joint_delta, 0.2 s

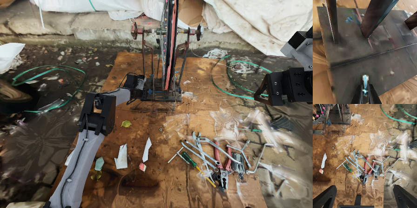R joints -13 76 98 -84 -6 -13, 275 -293 462, 47 0 -88, 2 -100 1, 92. L joints -10 169 131 -7 18 -3, 652 78 49, 59 -42 -68, -35 -90 25, 11. Camera 52 5 711, 61 0 -79, 1 -100 0

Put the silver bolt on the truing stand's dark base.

L489526554496514499495
